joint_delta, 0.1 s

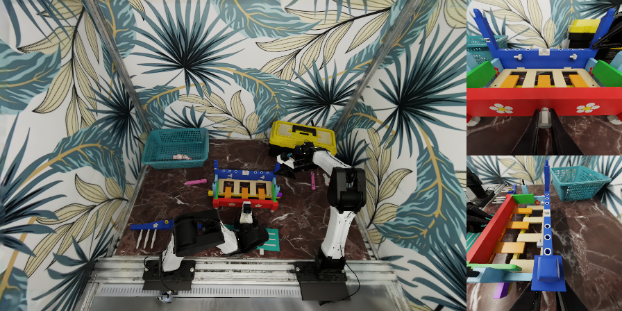R joints -1 122 92 -56 -59 -86, 415 -161 119, 4 86 -50, 100 -4 0, 18. L joints -75 113 41 35 -70 -36, 243 -4 69, 97 -3 -23, -3 -100 0, 17. Camera -114 68 893, 63 -1 -78, 0 -100 2

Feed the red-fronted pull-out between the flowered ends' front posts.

R500500500500500500482 L503512499520503506483
